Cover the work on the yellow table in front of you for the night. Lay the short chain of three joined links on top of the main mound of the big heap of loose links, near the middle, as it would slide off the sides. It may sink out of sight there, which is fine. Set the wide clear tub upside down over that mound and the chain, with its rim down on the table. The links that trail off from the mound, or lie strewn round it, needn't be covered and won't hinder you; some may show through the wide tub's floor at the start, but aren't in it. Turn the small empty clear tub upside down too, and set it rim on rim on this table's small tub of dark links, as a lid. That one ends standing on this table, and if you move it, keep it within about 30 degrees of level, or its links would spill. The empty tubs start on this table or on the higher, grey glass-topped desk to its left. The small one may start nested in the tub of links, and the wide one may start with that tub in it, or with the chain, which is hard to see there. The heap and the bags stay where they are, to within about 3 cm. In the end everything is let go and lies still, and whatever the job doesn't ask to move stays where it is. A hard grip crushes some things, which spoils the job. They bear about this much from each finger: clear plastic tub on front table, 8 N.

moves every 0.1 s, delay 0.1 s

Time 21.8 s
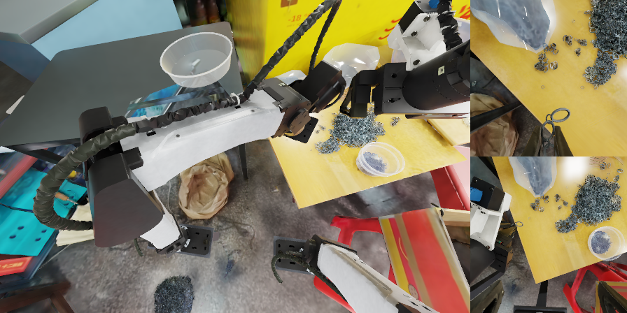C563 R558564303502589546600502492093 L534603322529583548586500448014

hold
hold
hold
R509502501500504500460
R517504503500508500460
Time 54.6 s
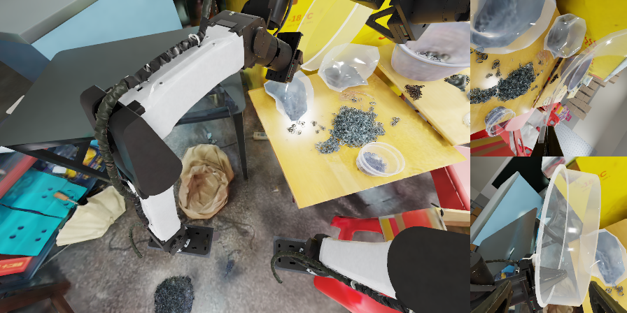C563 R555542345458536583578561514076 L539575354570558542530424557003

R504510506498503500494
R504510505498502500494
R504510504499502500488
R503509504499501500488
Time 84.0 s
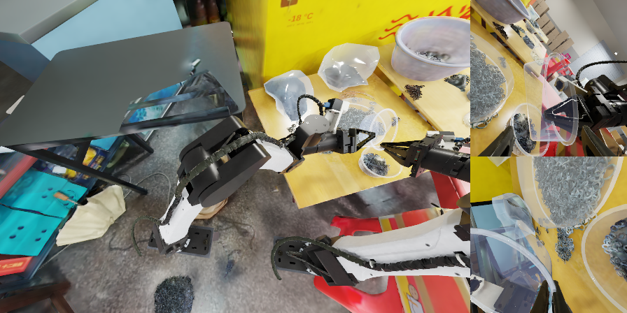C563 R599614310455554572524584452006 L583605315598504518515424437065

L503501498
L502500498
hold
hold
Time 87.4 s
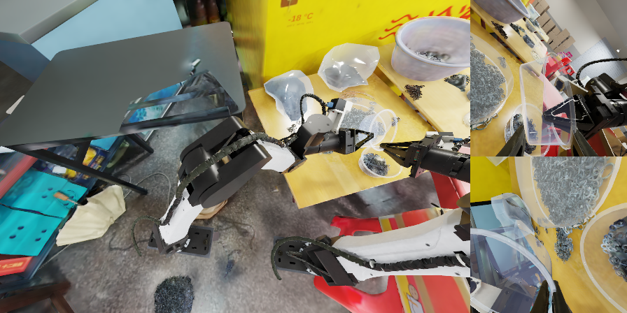C563 R599615310455554571524584451006 L584605314598505518516425435044

L500498500
L500498500
L500498500
L500498500
L500498500
L500498500
L500498500500500499506
L500498500500500499506
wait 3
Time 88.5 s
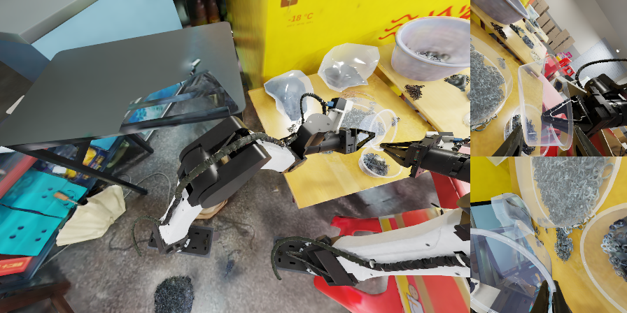C563 R599615310455554571524584451006 L584604314598505518515426435049

hold
L500501500499500500493
L500501500499500500493
hold
hold
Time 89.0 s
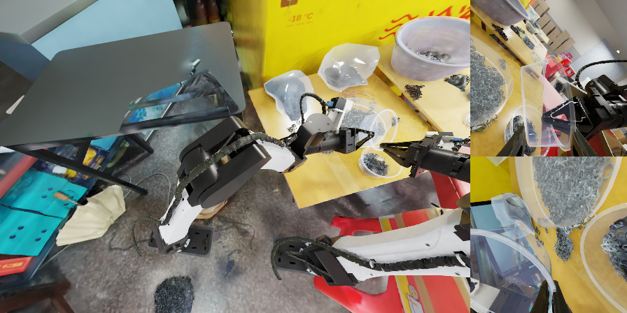C563 R599615310455554571524584451006 L584604315598505519516426435043

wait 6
L500501500500500500506
L500501500500500500506
hold
hold
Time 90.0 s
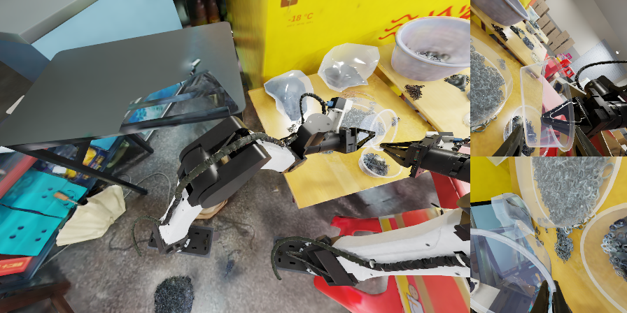C563 R599615310455554571524584451006 L584604315598504519515425436048

L500502500
L500502500
L500502500500501501493
L500502500500501501493
L500502500
L500502498
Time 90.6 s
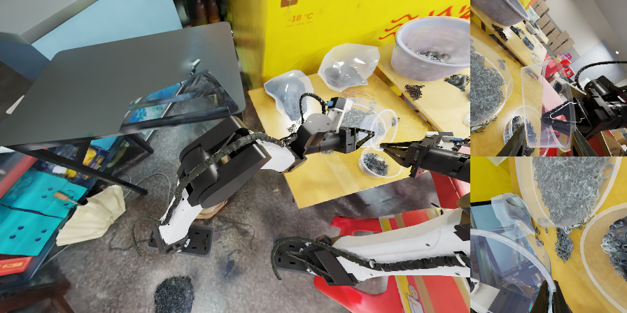C563 R599615310455554571524584451006 L584604315598504519515425436043

L501502498
L500502498
L500502499
L500502499
L501502498
L501502498
L501502498
L500502500
hold
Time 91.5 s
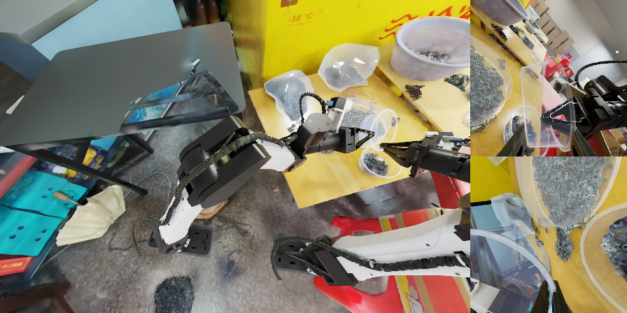C563 R599615310455554571524584451006 L584604315598504518515425435043

hold
R500500500500500500520
R500500500500500500520
R500500500500500500512
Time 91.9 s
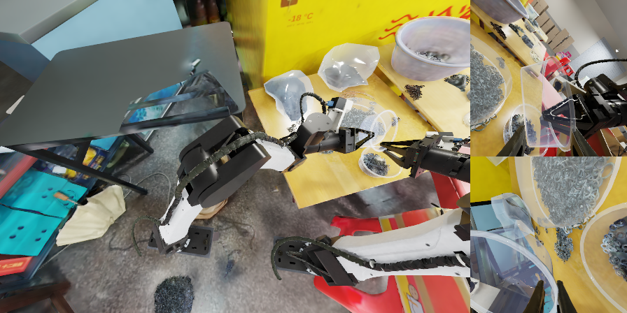C563 R599615310455554571524584451025 L584604314599505516515425435043

L500499502
L500499503
L499499503
R504495494 L500499503
R508490487 L500499502
R514481479 L500498502
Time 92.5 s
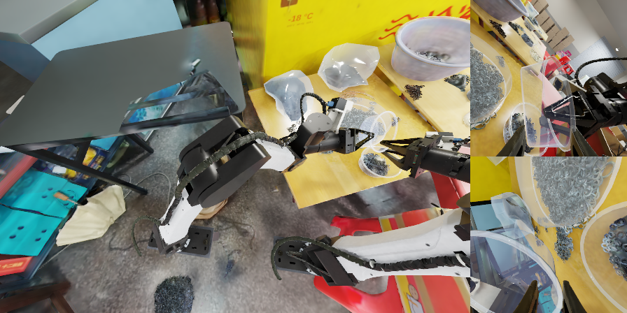C563 R599614309455554571524584451026 L584604314599505516515425435043

R520476472500501498500
R516479472
R514479473500501497500
R516478475500503495500
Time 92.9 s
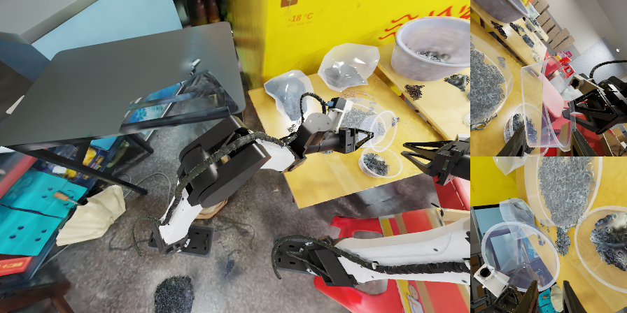C563 R608606300460554574525584452026 L584604314598505517515425436043

R519477477501504493500
R523473477501506490500 L500499499504500500500
R524468478502507488500 L501499498507501501500
R523466479502507487500 L501499497509501501500
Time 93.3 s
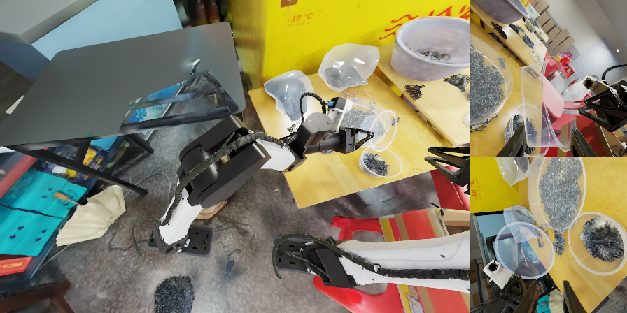C563 R615601294468555578526584452026 L584604314598505517515427434043

R523464480502507486500 L502500496515503503500
R522464481502507486500 L503500494521504504500
R517470485502506488500 L504500493526505506500
R512476488501504490500 L505502491528505507500
